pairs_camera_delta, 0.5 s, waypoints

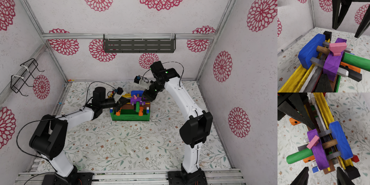R 34 21 805, -48 41 77, 38 -70 61, 49. L -64 50 853, 89 -10 44, 37 72 -58, 0. Camera 881, -1 -64 -77

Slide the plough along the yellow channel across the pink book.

R: position x=+0 y=+0 z=+0 grip=+1 | L: position x=+8 y=+3 z=-1 rotation rx=-1.2 ry=+0.0 rz=+0.0
